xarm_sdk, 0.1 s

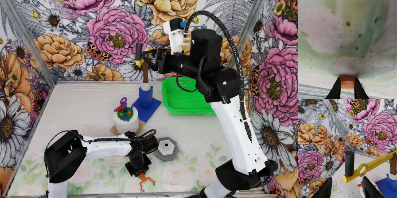R 327 -63 535, 63 76 -17, 64 -63 -43, 50. L 132 -23 15, -21 -14 -97, 52 -85 1, 21. Camera -145 -50 876, 65 -1 -76, -2 -100 0
right.set_servo_cartesian([327.0, -62.9, 535.4, -111.5, -62.4, -20.7])
right.set_gripper_position(460)
left.set_servo_cartesian([132.2, -23.4, 15.2, 179.4, 14.9, 31.2])
left.set_gripper_position(192)

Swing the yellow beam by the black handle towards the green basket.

right.set_servo_cartesian([333.6, -59.0, 535.2, -111.2, -62.5, -21.3])
right.set_gripper_position(457)
left.set_servo_cartesian([132.0, -23.5, 15.1, 179.5, 15.0, 31.3])
left.set_gripper_position(0)
